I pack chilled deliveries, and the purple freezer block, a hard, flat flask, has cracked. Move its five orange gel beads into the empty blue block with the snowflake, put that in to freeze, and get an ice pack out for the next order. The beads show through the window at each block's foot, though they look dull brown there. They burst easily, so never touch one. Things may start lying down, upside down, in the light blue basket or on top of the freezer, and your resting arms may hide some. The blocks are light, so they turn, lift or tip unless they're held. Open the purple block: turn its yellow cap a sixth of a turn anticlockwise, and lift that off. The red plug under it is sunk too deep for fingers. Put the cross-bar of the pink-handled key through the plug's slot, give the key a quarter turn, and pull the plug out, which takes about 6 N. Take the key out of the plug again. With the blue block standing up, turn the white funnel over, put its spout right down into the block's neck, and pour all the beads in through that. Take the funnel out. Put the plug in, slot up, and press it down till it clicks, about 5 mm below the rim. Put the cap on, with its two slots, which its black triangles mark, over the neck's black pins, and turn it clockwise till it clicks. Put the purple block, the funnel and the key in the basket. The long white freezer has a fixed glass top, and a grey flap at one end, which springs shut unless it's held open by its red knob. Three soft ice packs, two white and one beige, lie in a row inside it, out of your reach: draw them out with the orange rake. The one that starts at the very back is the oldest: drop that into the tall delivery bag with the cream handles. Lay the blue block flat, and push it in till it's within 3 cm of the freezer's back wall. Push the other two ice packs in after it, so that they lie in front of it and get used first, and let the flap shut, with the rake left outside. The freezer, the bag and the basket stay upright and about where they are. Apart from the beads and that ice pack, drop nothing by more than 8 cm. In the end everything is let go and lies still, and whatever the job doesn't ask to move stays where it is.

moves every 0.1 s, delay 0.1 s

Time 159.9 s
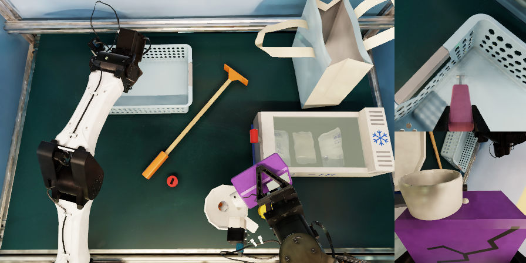C573 R537652271471540587464411529080 L440701355462584538572501570024

L493508506
L494502508503499502490
L494502508503499502490
L494502507503499502490
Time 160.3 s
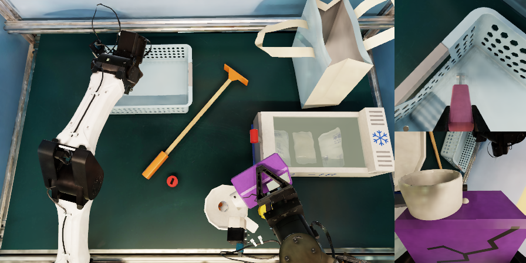C573 R537652271471540587464411529080 L440703355462584538572501570024

L494502507502499502490
L494502505
L496502504
L498502504
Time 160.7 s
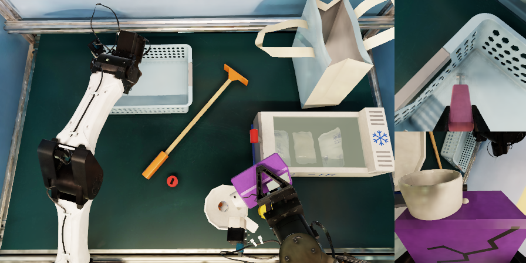C573 R537652271471540587464411529080 L438703355461583538571501570024

L501500503
L501500502
hold
hold
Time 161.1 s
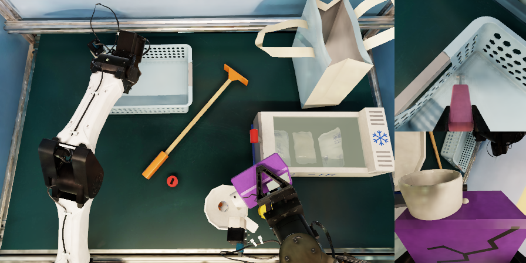C573 R537652271471540587464411529080 L438703356460583539571502570024

hold
hold
hold
R497496501501499505490 L501499499500501499526
R494492502501499509490 L501499499500501499526
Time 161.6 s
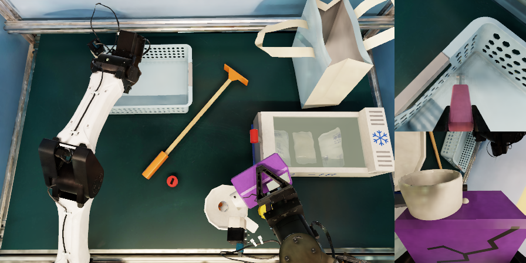C573 R537652271471540587464411529080 L438703356460583539571502570025

R490488502501497516490 L501500499500501499522
R487487502501496521490 L501500499
R485484502501494525490 L507489495500500499500
R483481501501493527490 L512478491501499499500
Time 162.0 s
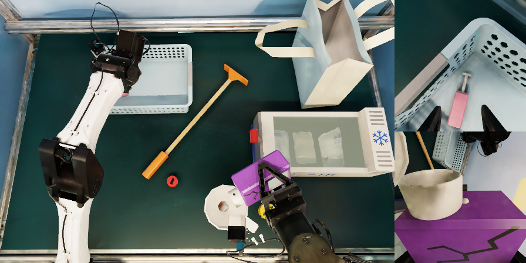C573 R536649272466535587475407527080 L438703357460583540572501570048

R482475501501493528490 L517465486500500497500
R481470500501492530490 L520451484501501495500
R481467500502492530490 L527447476499505490540
R482466499502492530490 L530449466497508487540
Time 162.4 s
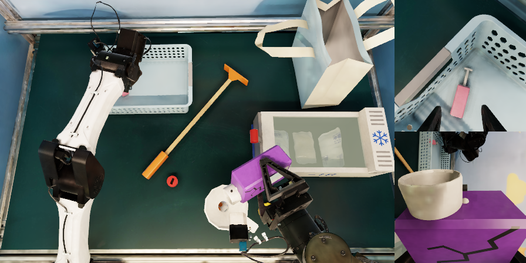C573 R533642274456524587497403526080 L440700354462584537572502570057

R485474498502493524490 L524458468497508488526
R486476498502493523490 L524464466496508487505
R487477499502493523490 L527470466496509485500
R488479499502494522490 L527476466495510485500
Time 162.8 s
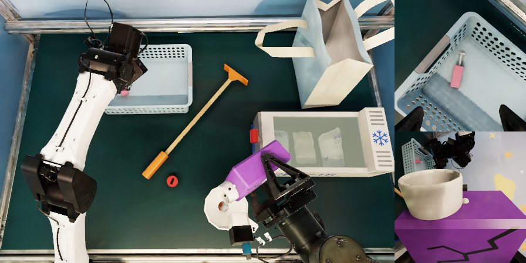C573 R530635274449512585517404524080 L446688347474589538575494565092

R489484499502494518490 L530471464495511483500
R490490499500495514490 L532465464496512482500
R491494499499495511490 L531467466497511483500
R493497499499496508490 L531467463496511483500
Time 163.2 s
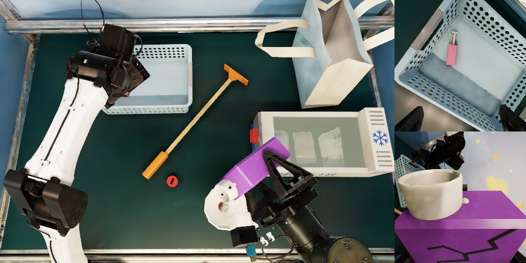C573 R528630274446503584531408523080 L452682339491593536579484560092

R494498499500496506490 L532468461496512482500
R494501499500497504490 L530471463495511483500
R495501499500497503490 L531469461495512482500
R495501498500497503490 L532467461495513482500
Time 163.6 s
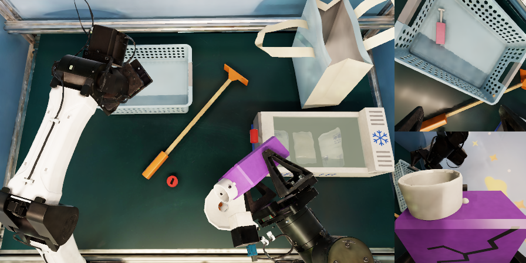C573 R527630275445501583534409524080 L459674331509594533580473553092

R496501498500497502490 L530469462496512483500
R497500499 L530468460496512483500
L531467458495513482500
L530469460495512483500
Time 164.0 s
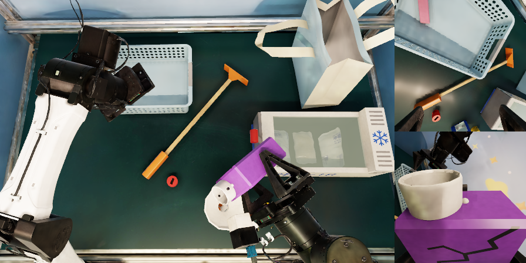C573 R526630274443500582535410525080 L465667323526592529580462547092

L530467460496513482500
L531463460497513481500
L530462461497512482500
L530460459497513481500
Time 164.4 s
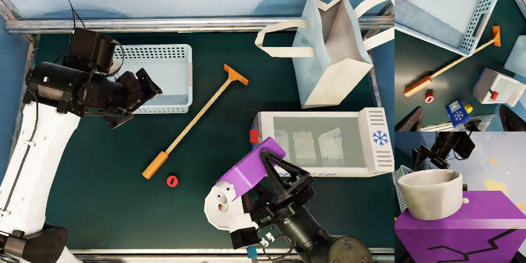C573 R526630274442500582536410525080 L472659316543588522577452541092

L531459458497514481500
L529459461498513481500
L530456459498513480500
L531454457498514479500
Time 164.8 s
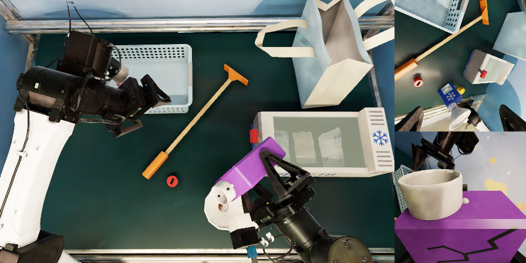C573 R526630274442500582536410525080 L479653308557581513573442537092

L529457459498513481500
L529456458498514481500
L529455456497514480500
L526458459498513481500
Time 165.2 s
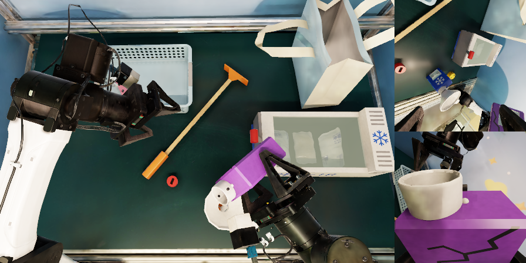C573 R526630274442500582536410525080 L486645299570571504567433532092

L526457456497513480500
L527455454496514479500
L524460457496513481500
L526461457494514480500
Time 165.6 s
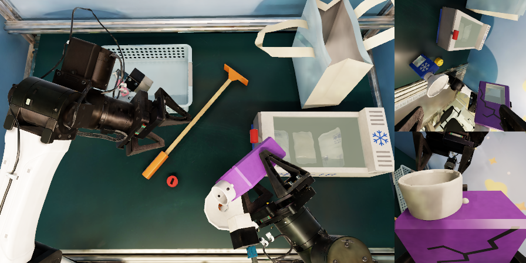C573 R526630274442500582536410525080 L493637291580560495559424528092

L527460458494514479500
L524464462494512481500
L522465463495511482500
L519468466496510484500
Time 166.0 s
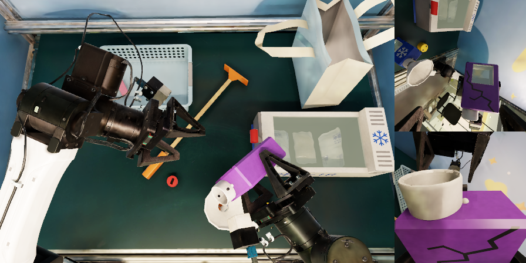C573 R526630274442500582536410525080 L500630283587547483550417526092

L517469469497509485500
L515472472498508487500
L513477476498506489500
L513481480498505491500
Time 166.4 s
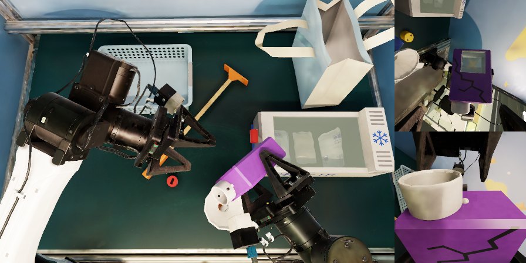C573 R526630274442500582536410525080 L504626278589538477544414526092

L512484482498505492500
L512485484499504493500
L510486484499504493500
L509487485501504494500
